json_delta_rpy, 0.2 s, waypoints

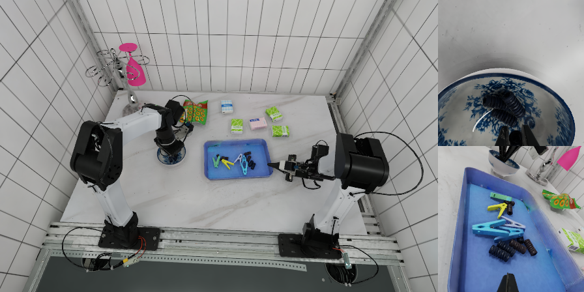R 285 -193 52, 26 95 -18, 88 -15 46, 0. L 316 196 62, 6 -2 -100, -63 -78 -2, 12. Camera -176 -15 833, 57 3 -82, 5 -100 -1

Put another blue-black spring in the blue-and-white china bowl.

{"right": {"position": {"x": -0.1, "y": -1.8, "z": -10.6}, "rotation": {"roll": -2.5, "pitch": 1.5, "yaw": -1.0}}, "left": {"position": {"x": 2.6, "y": 2.0, "z": -9.0}, "rotation": {"roll": -0.4, "pitch": -1.9, "yaw": -0.5}, "grip": 0.10}}
